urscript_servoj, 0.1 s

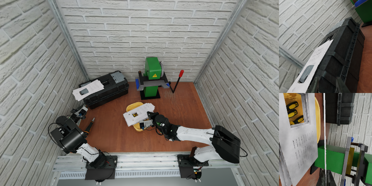R joints 56 82 35 24 26 -79, 288 -12 158, 82 44 -37, 33 17 93, 2. L joints 49 98 29 74 72 38, 335 444 192, 92 -40 2, -28 -68 -67, 27. Camera -105 83 900, 62 -3 -79, -2 -100 3
servoj([0.9823, 1.4234, 0.6127, 0.4113, 0.4451, -1.3867]) # right
rq_move(250) # right
servoj([0.8505, 1.7099, 0.5077, 1.2911, 1.2623, 0.6583]) # left
rq_move(182) # left

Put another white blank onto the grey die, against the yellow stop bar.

servoj([0.9839, 1.4220, 0.6140, 0.4032, 0.4491, -1.3840]) # right
rq_move(255) # right
servoj([1.0082, 1.8151, 0.6193, 1.2275, 1.3731, 1.0236]) # left
rq_move(184) # left
